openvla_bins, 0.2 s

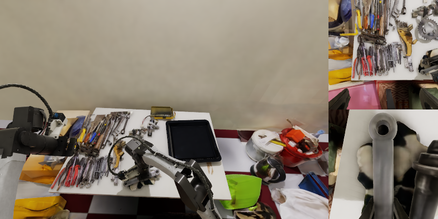R -113 348 807, -14 75 64, -33 -65 69, 24. L -383 143 606, -2 28 96, 100 5 0, 93. Camera 858, 4 -70 -71

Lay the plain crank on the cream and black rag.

128 129 129 128 129 127 0 128 128 128 128 128 128 255
